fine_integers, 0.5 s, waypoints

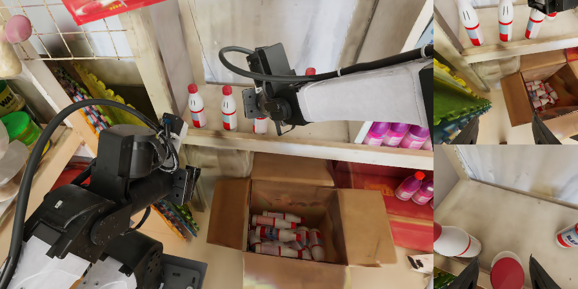R 425 70 609, 74 27 -62, 34 -94 0, 53. L 192 195 618, 76 -13 -64, -17 -99 0, 56. Camera -75 20 1043, 61 22 -76, 23 -97 -10
42535,7010,60922,-26588,-4700,-12920,5335,19222,19470,61843,27668,-2383,12991,5603

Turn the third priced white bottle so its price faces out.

43185,6550,62010,-26762,-3872,-13556,5396,19209,19473,61820,27670,-2383,12989,5736
